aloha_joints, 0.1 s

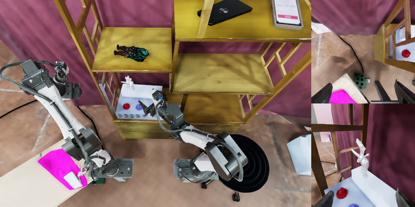R joints 38 74 26 47 -5 -3, 306 38 226, 73 68 -1, 68 -73 5, 88. L joints 40 89 111 -89 19 37, 275 381 311, 49 -1 -87, -1 -100 0, 92. Camera -163 -16 983, 49 1 -87, 2 -100 -1
[0.706, 1.556, 1.934, -1.550, 0.339, 0.645, 1.00, 0.666, 1.298, 0.460, 0.819, -0.083, -0.056, 0.96]

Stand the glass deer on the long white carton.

[0.706, 1.556, 1.934, -1.550, 0.339, 0.645, 1.00, 0.688, 1.133, 0.391, 0.667, -0.037, -0.016, 0.97]
